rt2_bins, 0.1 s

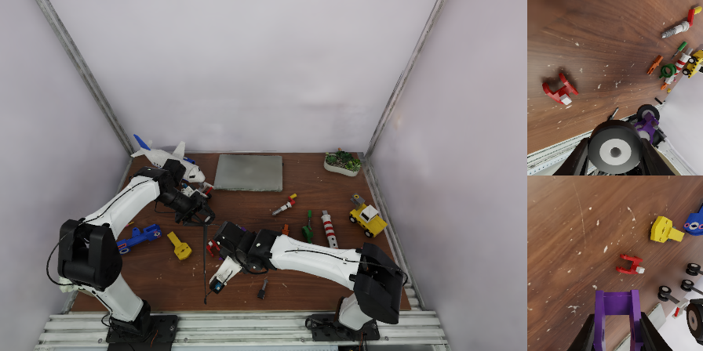R 179 45 132, 28 43 -86, 44 74 51, 36. L 296 128 157, -7 -63 -78, 34 -75 57, 47. Camera -120 -53 896, 63 -1 -78, -1 -100 1

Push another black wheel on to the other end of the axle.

0 128 128 128 128 128 128 195 130 120 130 124 132 128 163
